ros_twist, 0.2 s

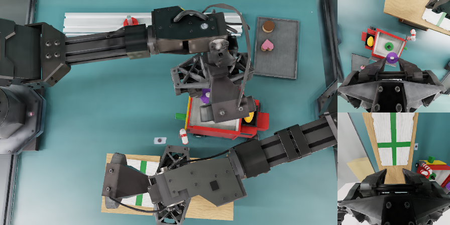R -176 6 134, 0 0 -100, 99 -11 0, 53. L 24 -69 165, -17 -2 -98, -23 97 2, 39. Camera -167 -9 796, 23 4 -97, 1 -100 -4

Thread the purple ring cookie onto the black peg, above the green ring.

right_twist: {linear: {x: 0.000, y: 0.000, z: 0.000}, angular: {x: 0.00, y: 0.00, z: 0.00}}
right_gripper: {position: 0.053}
left_twist: {linear: {x: -0.033, y: -0.022, z: -0.058}, angular: {x: -0.02, y: -0.01, z: -0.14}}
left_gripper: {position: 0.025}
